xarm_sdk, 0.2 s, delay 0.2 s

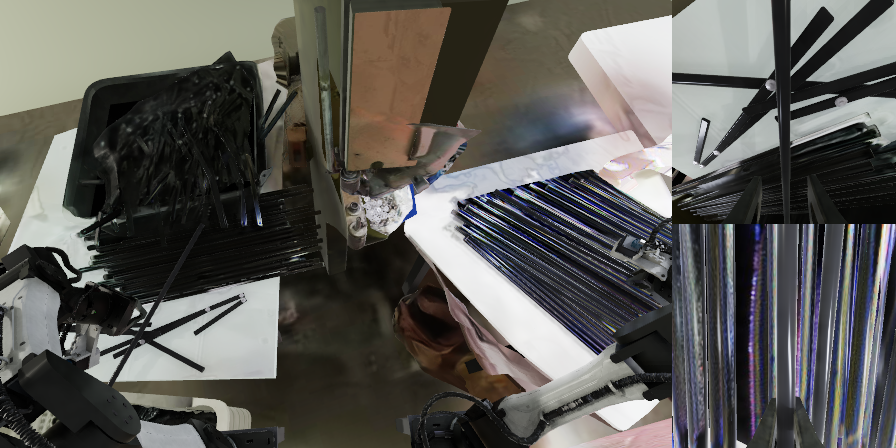R 252 -615 71, 30 11 -95, 74 -65 16, 10. L 260 393 75, 15 -18 -97, 46 88 -9, 33. Camera 54 12 798, 45 -3 -89, -7 -100 0
right.set_servo_cartesian([251.7, -615.4, 70.6, 170.6, -15.8, 51.5])
right.set_gripper_position(93)
left.set_servo_cartesian([260.3, 393.4, 75.0, -174.6, 12.5, 153.7])
left.set_gripper_position(300)

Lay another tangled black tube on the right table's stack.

right.set_servo_cartesian([247.4, -604.3, 61.0, 173.3, -18.8, 49.2])
right.set_gripper_position(0)
left.set_servo_cartesian([260.2, 393.3, 73.8, -174.3, 12.3, 154.2])
left.set_gripper_position(307)
